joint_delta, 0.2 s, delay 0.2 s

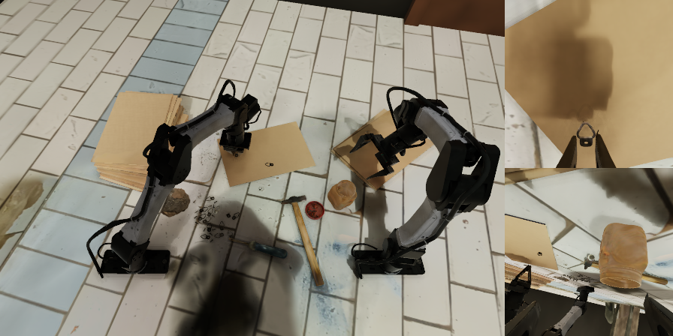R joints -6 100 77 -80 -34 49, 276 -314 142, -13 58 -80, -87 -45 -19, 91. L joints -37 143 126 -73 1 -29, 383 87 39, 1 0 -100, -14 -99 0, 15. Camera -199 27 932, 50 0 -86, 0 -100 0

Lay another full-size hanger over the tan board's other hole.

R500500500500500500501 L501504455530498501485
